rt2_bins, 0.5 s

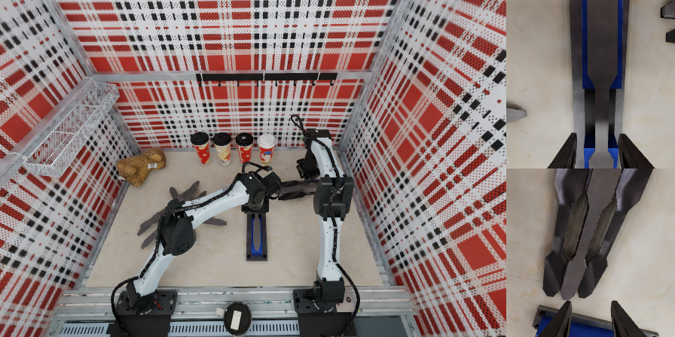R 450 -301 112, -3 2 -100, -92 -40 2, 37. L 314 -76 102, 29 -1 -96, -3 -100 0, 38. Camera -131 -67 883, 64 0 -76, -1 -100 -1

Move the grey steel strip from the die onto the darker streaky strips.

0 101 170 131 129 128 185 149 123 185 136 128 123 95 176
